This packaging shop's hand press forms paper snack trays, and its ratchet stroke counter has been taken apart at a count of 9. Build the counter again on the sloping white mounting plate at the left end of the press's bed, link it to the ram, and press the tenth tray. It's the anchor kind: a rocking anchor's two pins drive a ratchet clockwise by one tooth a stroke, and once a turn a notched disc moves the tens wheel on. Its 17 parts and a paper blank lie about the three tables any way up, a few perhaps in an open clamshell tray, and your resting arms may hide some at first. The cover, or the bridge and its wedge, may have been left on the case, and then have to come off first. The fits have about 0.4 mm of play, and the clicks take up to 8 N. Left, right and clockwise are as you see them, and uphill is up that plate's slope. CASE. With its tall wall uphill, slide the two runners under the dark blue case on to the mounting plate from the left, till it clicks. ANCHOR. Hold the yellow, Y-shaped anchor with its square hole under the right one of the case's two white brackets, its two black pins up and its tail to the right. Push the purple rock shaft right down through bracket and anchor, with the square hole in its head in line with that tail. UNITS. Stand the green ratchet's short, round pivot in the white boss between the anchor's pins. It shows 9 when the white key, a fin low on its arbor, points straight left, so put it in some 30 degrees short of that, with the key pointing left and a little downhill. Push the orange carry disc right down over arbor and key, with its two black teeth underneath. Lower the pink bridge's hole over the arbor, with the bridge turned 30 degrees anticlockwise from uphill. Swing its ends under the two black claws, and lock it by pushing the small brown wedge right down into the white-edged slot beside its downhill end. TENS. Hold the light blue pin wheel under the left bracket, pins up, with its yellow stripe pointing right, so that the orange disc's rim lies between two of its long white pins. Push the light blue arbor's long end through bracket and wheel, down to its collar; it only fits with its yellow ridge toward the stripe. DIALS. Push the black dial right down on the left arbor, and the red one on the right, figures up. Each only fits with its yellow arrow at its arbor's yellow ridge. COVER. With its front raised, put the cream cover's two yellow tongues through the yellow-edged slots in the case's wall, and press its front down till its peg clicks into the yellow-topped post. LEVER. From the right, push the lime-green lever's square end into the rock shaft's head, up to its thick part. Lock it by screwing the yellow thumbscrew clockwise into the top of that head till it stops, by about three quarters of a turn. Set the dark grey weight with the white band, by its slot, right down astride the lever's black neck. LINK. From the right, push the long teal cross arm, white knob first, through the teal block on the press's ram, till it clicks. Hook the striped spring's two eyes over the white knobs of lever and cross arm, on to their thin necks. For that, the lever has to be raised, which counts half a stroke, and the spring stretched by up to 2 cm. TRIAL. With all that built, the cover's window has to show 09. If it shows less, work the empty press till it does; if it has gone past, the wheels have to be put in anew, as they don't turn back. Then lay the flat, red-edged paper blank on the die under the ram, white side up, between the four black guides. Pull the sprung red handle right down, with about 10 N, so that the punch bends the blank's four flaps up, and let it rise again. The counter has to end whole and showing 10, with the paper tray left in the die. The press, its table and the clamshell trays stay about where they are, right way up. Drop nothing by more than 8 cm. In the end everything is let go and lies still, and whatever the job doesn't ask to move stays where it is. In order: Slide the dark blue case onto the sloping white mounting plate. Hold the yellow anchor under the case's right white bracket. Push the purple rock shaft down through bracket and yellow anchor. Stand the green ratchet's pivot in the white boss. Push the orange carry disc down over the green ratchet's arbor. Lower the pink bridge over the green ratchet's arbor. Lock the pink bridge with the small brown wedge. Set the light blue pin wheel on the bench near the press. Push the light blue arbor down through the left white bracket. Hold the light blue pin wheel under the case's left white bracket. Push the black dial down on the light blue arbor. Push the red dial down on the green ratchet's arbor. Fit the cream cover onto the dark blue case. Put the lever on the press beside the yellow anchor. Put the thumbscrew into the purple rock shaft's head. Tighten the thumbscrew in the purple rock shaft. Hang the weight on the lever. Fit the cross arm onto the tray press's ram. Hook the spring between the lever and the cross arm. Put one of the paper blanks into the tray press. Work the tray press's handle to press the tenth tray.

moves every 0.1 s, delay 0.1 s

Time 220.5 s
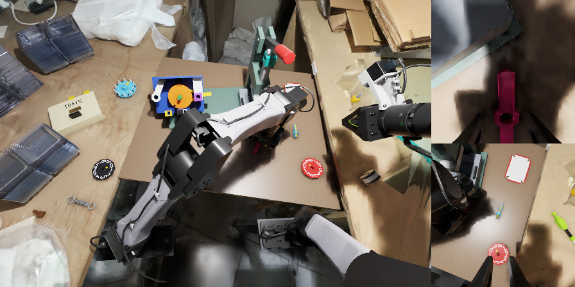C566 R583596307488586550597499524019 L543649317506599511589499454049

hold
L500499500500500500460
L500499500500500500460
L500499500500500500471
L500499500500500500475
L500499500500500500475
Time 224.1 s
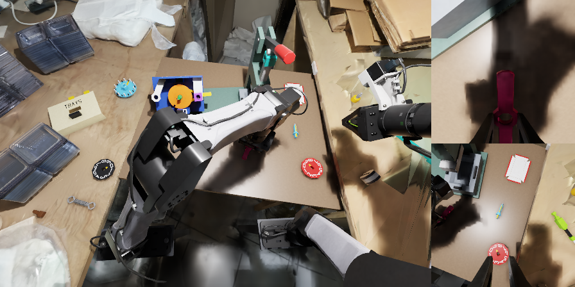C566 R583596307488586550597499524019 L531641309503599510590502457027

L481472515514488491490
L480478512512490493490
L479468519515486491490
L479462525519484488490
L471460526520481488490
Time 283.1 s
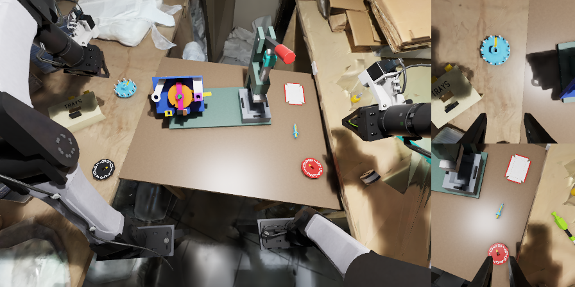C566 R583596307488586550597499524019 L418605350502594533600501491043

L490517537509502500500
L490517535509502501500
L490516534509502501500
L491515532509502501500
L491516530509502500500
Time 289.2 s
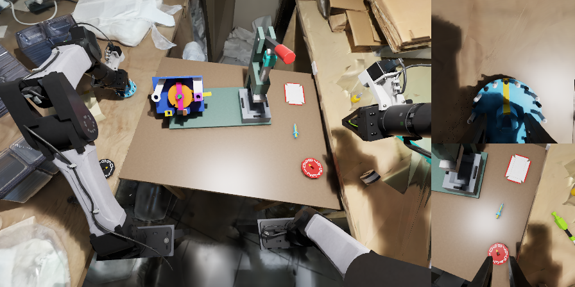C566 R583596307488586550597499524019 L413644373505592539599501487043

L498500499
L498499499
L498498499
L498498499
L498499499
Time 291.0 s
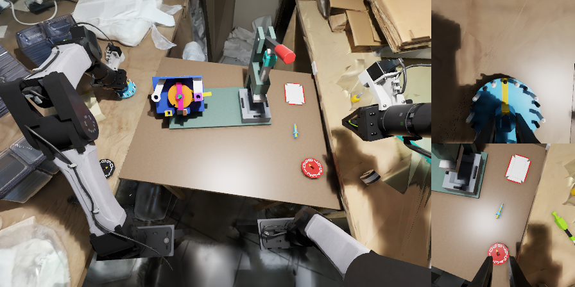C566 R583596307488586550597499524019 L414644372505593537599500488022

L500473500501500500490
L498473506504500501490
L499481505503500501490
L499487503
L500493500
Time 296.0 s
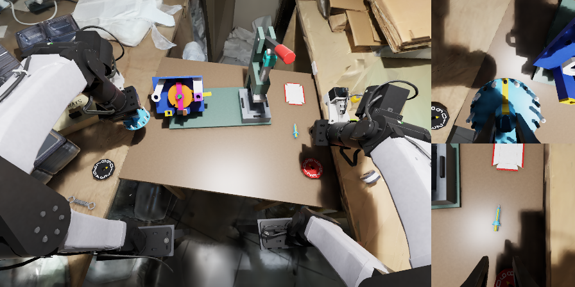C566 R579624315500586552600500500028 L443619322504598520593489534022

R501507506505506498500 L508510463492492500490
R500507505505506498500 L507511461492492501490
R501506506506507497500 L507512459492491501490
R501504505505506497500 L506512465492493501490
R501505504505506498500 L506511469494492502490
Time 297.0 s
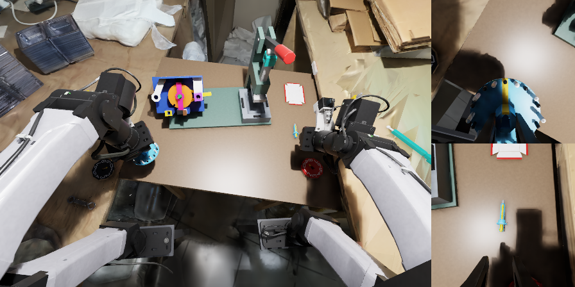C566 R575633314503585553600501493028 L452625297499599513587494549022

R501501503503503498500 L529518505507496509490
R500501502503502498500 L530517506508497509490
R500501501502502498500 L529516505508497508490
R502500501502502498500 L528516504508497507490
R503498503503502498500 L525518502508497507490
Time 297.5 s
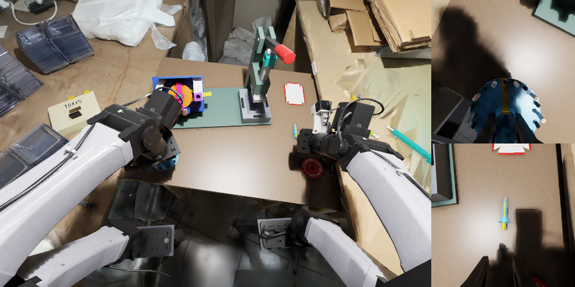C566 R574635313503585552600502493028 L466629295492598520589498546022

R503498503503502498500 L524519499507498507490
R503498503503502498500 L522519498507498506490
R503498503503502498500 L522518498507498505490
R503498503503502498500 L520517498507498505490
R502498502502502499500 L519516498507499505490
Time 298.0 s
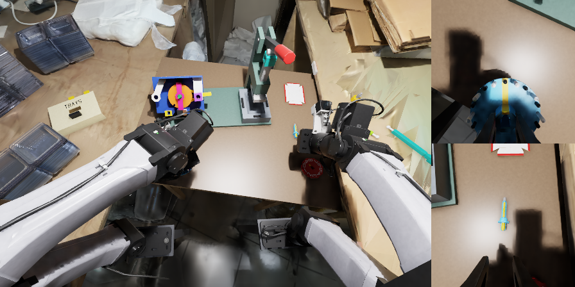C566 R574635313504585553600501492028 L477632292490595529590496543022

R502498502 L516516498506499504490
L515516497506500504490
L511518498505500504490
L510519499504501504490
L505521502502500504490
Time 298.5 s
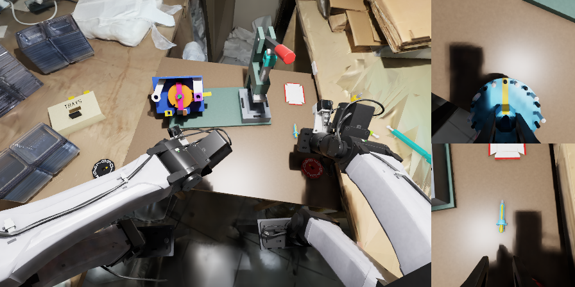C566 R575634314505584554600500490028 L485635289491593535591493540022

L502521503501500505490
L500518503501500505490
L499518502501500505490
L499518502501501505490
L498517502500501505490
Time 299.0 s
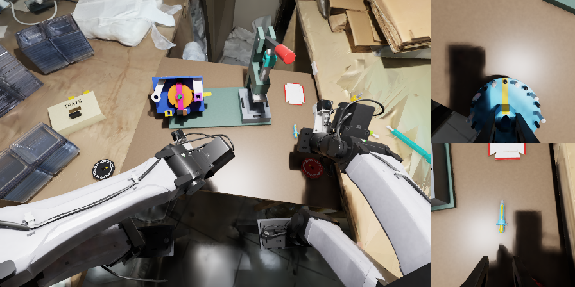C566 R575634314505584554600500490028 L486638288492593536592493540022

L497517501500501506490
L497516501500501506490
L495516500499501507490
L493515499499501507490
L494513499499500507490
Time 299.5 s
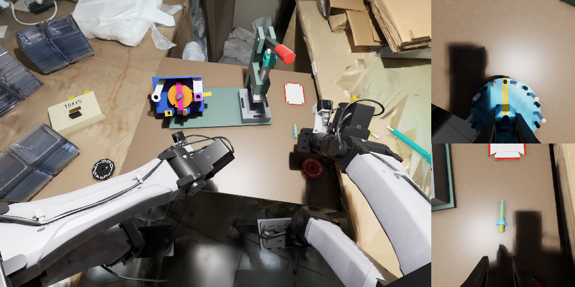C566 R575634314505584554600500490028 L486641288491593536592494539022

L495512500499500506490
L496511500499501506490
L496511500499501506490
L496511500499501506490
L496511500499501506490
L496509501500500505490
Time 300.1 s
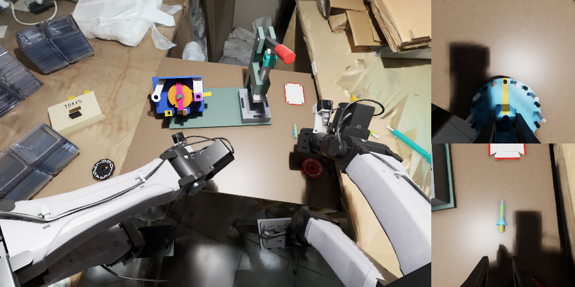C566 R575634314505584554600500490028 L485642288489593534592496540022

L498505501501500503490
L499502501
hold
hold
hold
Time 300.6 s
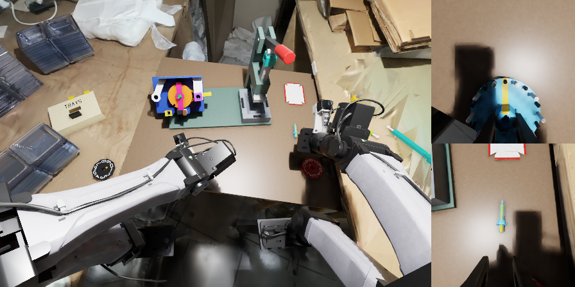C566 R575634314505584554600500490028 L485644288486593535592499539022

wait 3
R502500505502501499500 L500501500
R504499510505502498500 L500502500
R505504514505503498500
R505510517505504498500
R503518514503504499500
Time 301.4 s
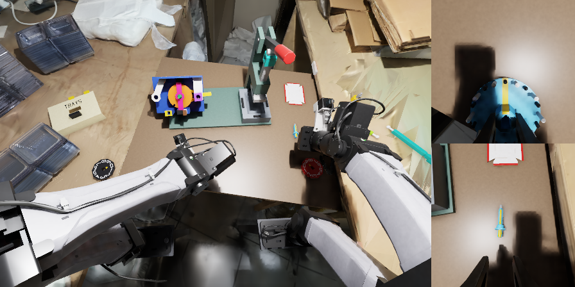C566 R576634316506582557599500489028 L484644288486593535592499539022

R501522511503503499500
R500523508502503499500
R500522507501502500500
R500519507 L500500500500500500516
R500518506 L500500500500500500516
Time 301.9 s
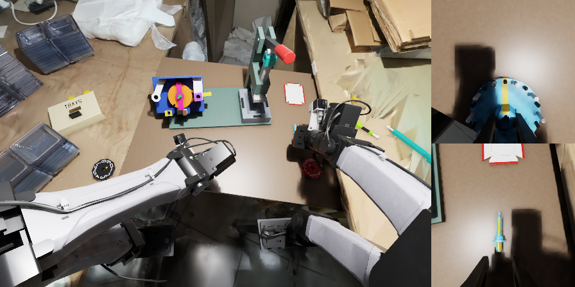C566 R576641320508582557599500487028 L485644288486593535592499539022

R499518504500501500500 L496498497499499502514
R499518503 L492497494498499503500
R498516501 L492491491498499504500
R498515500499500500500 L491484488497499505500
R497513497 L493478486498499504500
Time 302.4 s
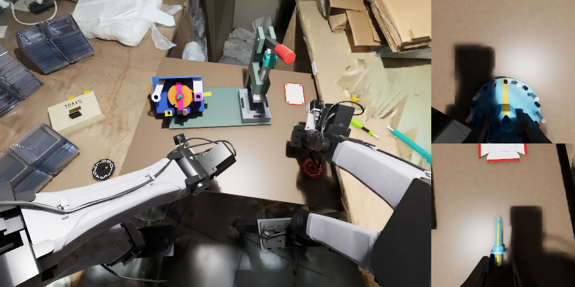C566 R576645323508582557599500487028 L484644287485593534592500540037

R497513495498500500500 L496473489
R497511494498500500500 L499472492
R496512493 L498474494
R496512493 L499478496500500500500
R496511493 L500480497501500499500
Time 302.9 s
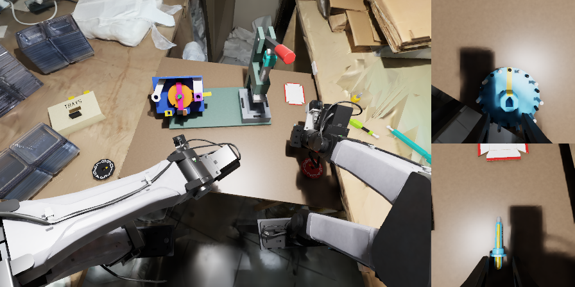C566 R576646323507582556599500487028 L485640285483593533591502540037

R497511494 L502481498501501498500
R498510494 L504481499502501497500
R498510494 L505481499501502497500
R498508495 L503483499
R499504497 L502484499
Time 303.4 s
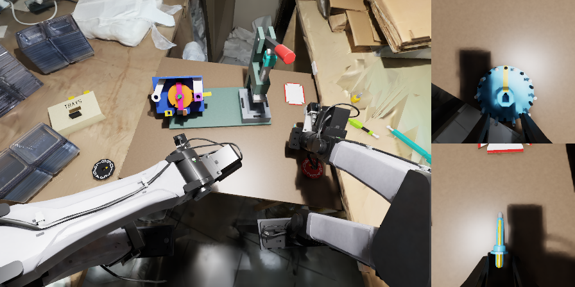C566 R576648322507583555599500487028 L486638285485593535592500540037

L500486498
L500486498
L500486498
L500486498
L500488498
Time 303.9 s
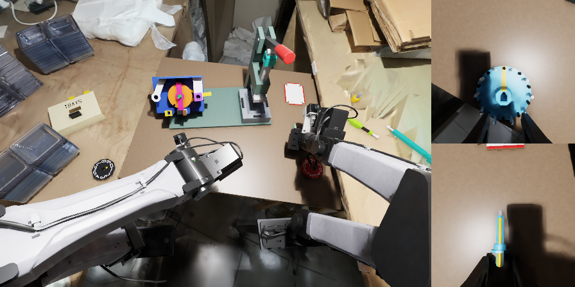C566 R576649322508583555599500487028 L487636285486593535592499540037

L499494497
L498499497
L499501498
hold
hold
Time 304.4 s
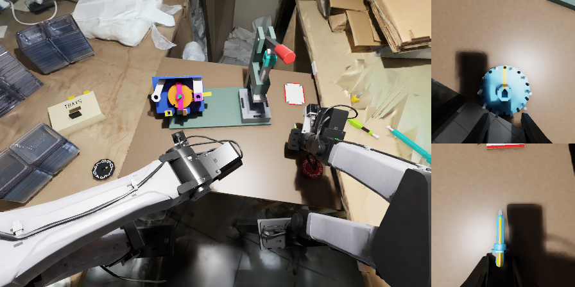C566 R576649322508583555599500487028 L486634284486593535592499539037

hold
hold
hold
hold
R500500500499500500471
R500500500499500500471
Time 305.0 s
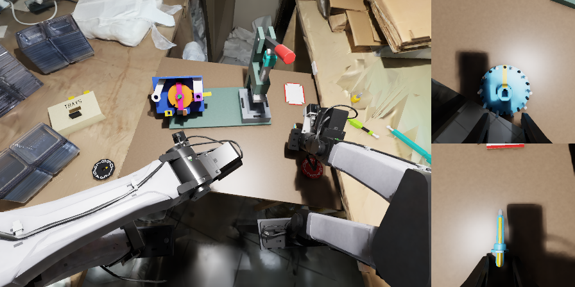C566 R576649322508583555599500487019 L486634284486593535592499539037

R500500500499500500490
R500500500499500500493
R500500500499500500493
R500500500499500500493
R498501495496500501493
R497501490494499502493
R497492489493499502493
R497482490494499502493
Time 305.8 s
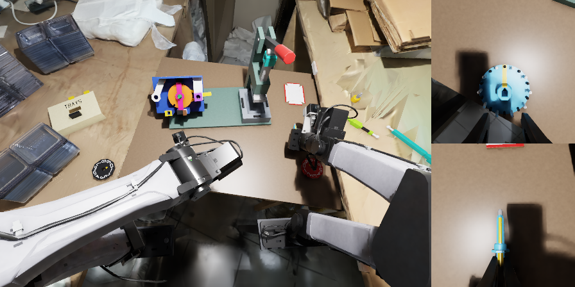C566 R576649321507584554599500487007 L486634284487593535592499539037

R499475497499500500493
R501469507504500499493
R502475509505500499493
R501482508504500499493
R500488505
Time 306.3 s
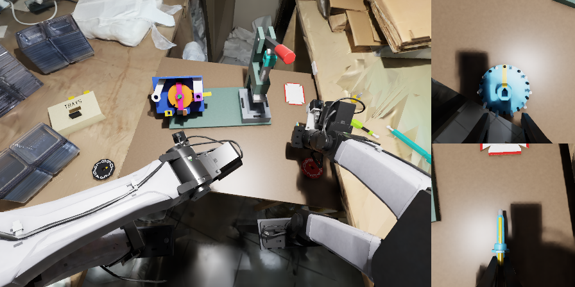C566 R575643320507585552599500487007 L486634284487593535592499539037

R500489504
R501489505
R501489505503500500493
R501489506503500500493
R501492505
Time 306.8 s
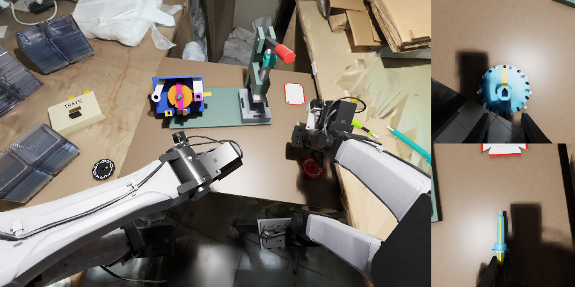C566 R575642321507585553599500487007 L486634284487593535592499539037

R500496503
hold
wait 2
R497497502501497498493 L501501497497499498494
R495495504503494497493 L502501494494498496494
R486491506504489495493 L505500493491496492500
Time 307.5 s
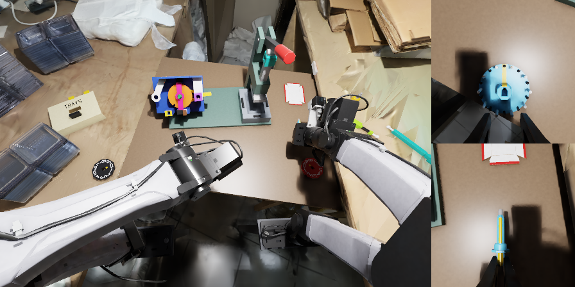C566 R575640322508584554599500487007 L487634284487593534592498539033

R479488506505485493493 L506498493489494489500
R469486506507480491493 L507493495487492485500
R465485505508477490493 L508490496486490482500
R464486501508476489493 L509484497487490479500
R464489499508477489493 L510481496487490478500
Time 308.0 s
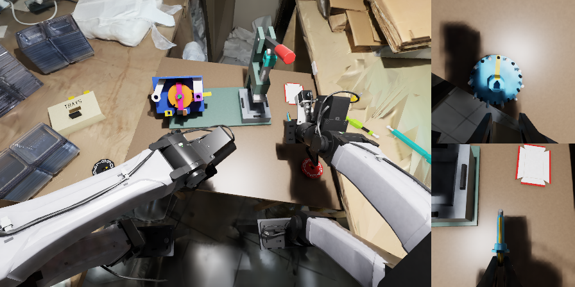C566 R564633324500578562600494507007 L489633284500598521587489548031

R463491495508477489493 L510478497488491477500
R463493493508477489493 L510476497488492477500
R464494491509478490493 L509474498489492476500
R465493491510478490493 L510471498489493476500
R466493490510479490493 L509467498490494475500
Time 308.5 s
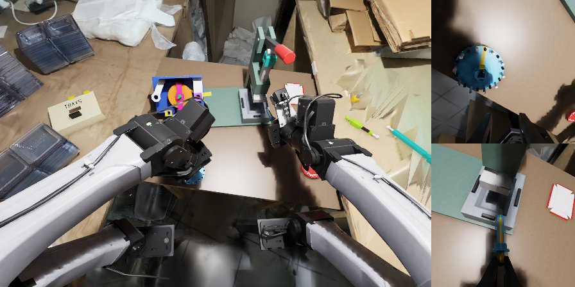C566 R547626322487571569592483535007 L492625288525596513574472561031

R467491490511479491493 L509464498491494475500
R469491489512480491493 L507462497492495474500
R470492488512481492493 L507460496493496474500
R472493488512482493493 L505457497494496474500
R473493489512483493493 L503455498495496474500
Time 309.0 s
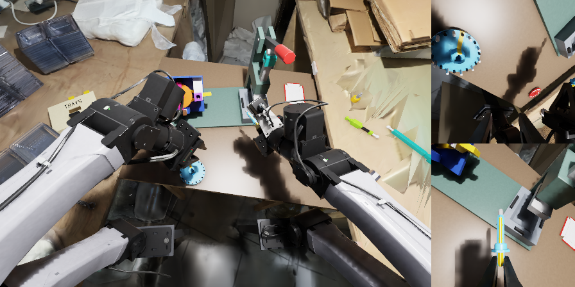C566 R532620316472564571578471556007 L493612292550585513556457570031

R475493489512484494493 L501458498497496477500
R476493488512484494493 L499461498498497479500
R478494488512485495493 L498471498499498485500
R479494488512486495493 L497478499500498490500
R480495488511487496493 L499485496500499493500
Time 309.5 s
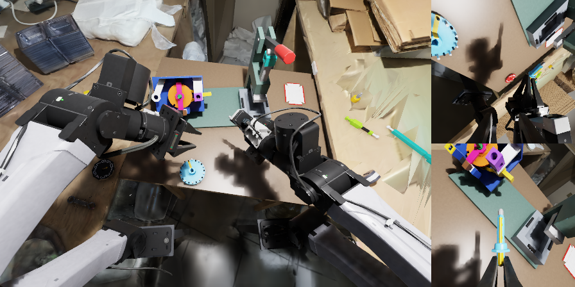C566 R522615310459557571563461568007 L491600296566573518540446574031

R482495488511488496493 L501489494500500495500
R484496489511489497493 L502491493500501496500
R485497490511489497493 L502492493499501496500
R486497491510490498493 L502493494499501496500
R487497491510491498493 L502493494499501496500
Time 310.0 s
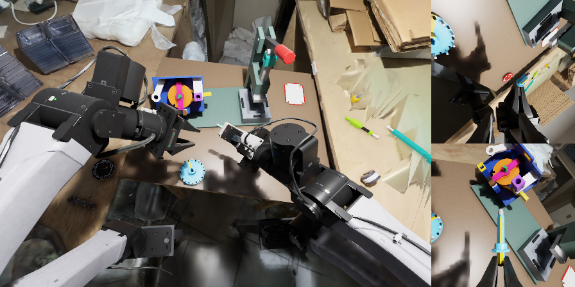C566 R514611303449552569550453573007 L491599296568571519538444574031

R488497492509492499493 L501494494499500497500
R489498492509492499493 L500496496
R493500497507495499493 L500498497
R493501497507495499493
R493501497507495499493
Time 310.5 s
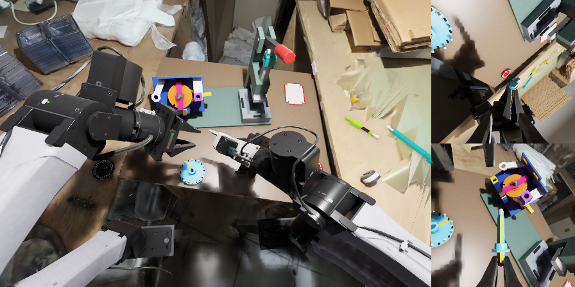C566 R511609299442548566542448574007 L491597295570569518537443574031

R493501497506496499493
R493500497506496499493
R494501497506496500493
R496501499506497500493
R496501500505498500493
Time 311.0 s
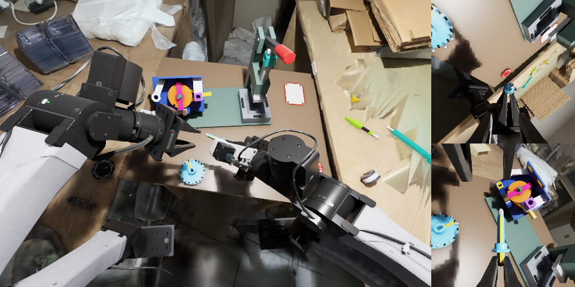C566 R509608297439546564538446575007 L491597294570569518536444574031

R495503499505497500493
R495504499504497500493
R496505499503498500493
R497504500503498500493
R497505501503499500493
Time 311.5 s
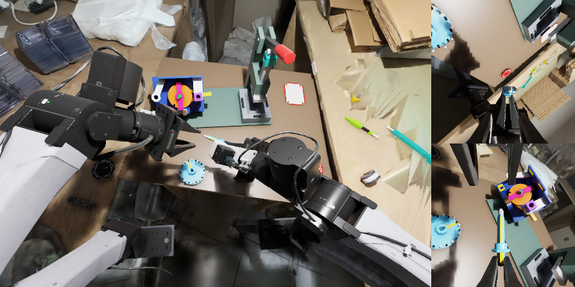C566 R508608296438546564537445575007 L491597294570569518536444574031

R498505501503499500493
R498505501503499500493
R498505502503499500493
R498503502503499500493
R498499502503499500493
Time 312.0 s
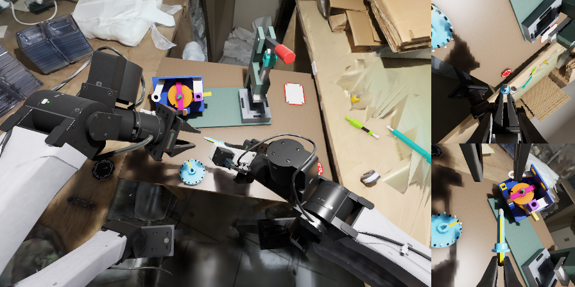C566 R508609295438546563536445575007 L491597294570569518536444574031

R498497502
hold
hold
R500502500
R500503500
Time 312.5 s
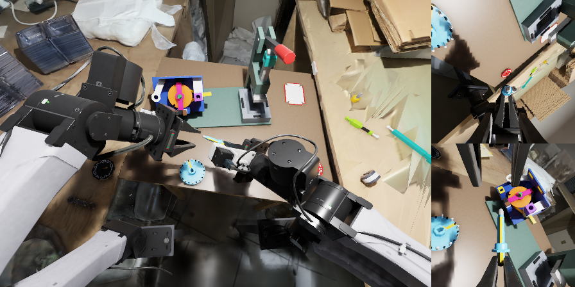C566 R507608296437543564536443574007 L491597294570569518536444574031

R500502500
hold
L500502507502497502500
L500503513504493504500
L504505515505491506500
L509505516508490507500
L514506512508492506500
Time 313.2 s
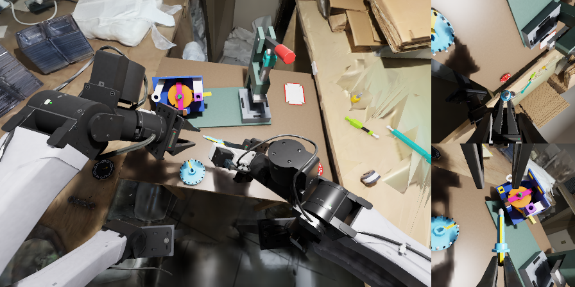C566 R507608296437543564536443574007 L492598296566572522535445576031

L514508510507494504500
L512511509505496503500
L512512509504498501500
L511513509504499501500
L511514508503499500500
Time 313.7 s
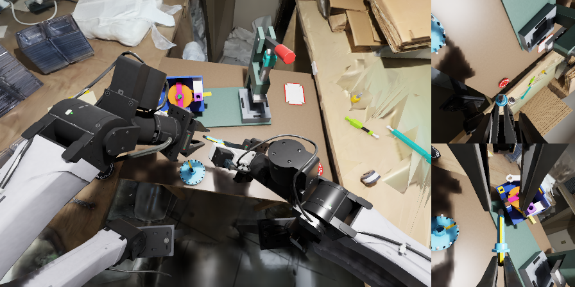C566 R507608296437543564536443574007 L497599297562573527535443574031

L508513508
L508513508
L508514508
L507513507
L506514507501500501500
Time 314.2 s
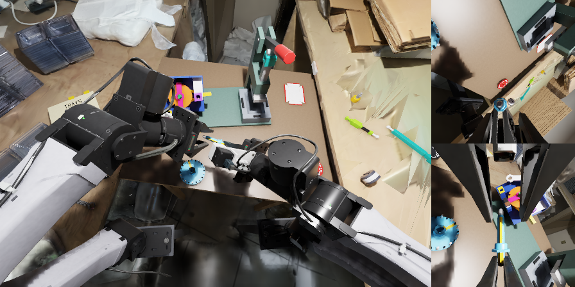C566 R507608296437543564536443574007 L499601297563573528535442573031

L506514507
L506516504499501502500
L505517502498501502500
L504515502
L504514502
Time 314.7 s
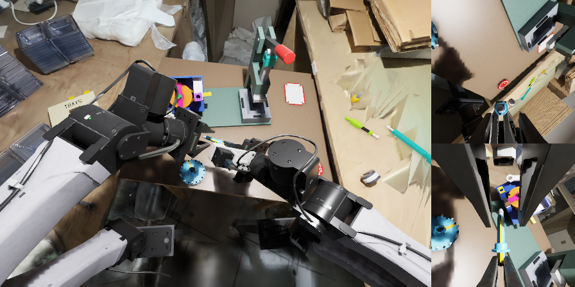C566 R507608296437543564536443574007 L500602297563573528535442574031

L504513502
L504514502
L503514503
L503513503
L503510503500500502469
L502505503501500501469
L501501503502500500489
